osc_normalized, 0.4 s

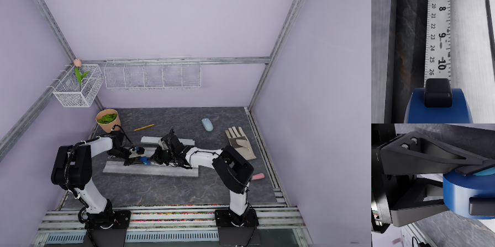R 256 121 122, 4 87 -49, -5 -48 -87, 0. L 283 179 52, -2 -71 -71, -100 6 -4, 28. Camera -123 -58 877, 63 -1 -77, -1 -100 0

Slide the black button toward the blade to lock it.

[0.021, 0.148, -0.057, 0.000, 0.012, 0.002, 1.00, 0.014, 0.143, -0.016, -0.002, -0.004, 0.000, 1.00]
